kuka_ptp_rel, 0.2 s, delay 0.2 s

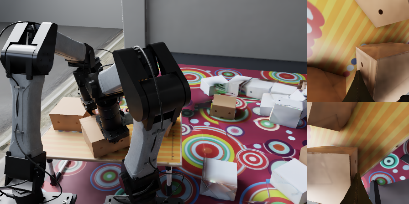R joints 34 72 39 -43 9 89, 211 -37 60, 30 0 -95, -79 -55 -25, 0. L joints -10 112 81 -63 16 49, 331 41 55, -12 -26 -96, -84 -49 24, 0. Camera -430 -195 579, 86 5 -50, 6 -100 0

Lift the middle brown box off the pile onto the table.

R: PTP_REL {A1 0.18, A2 -1.90, A3 -0.79, A4 -1.01, A5 0.23, A6 0.14}
L: PTP_REL {A1 0.37, A2 0.78, A3 1.44, A4 -0.88, A5 0.08, A6 0.57}
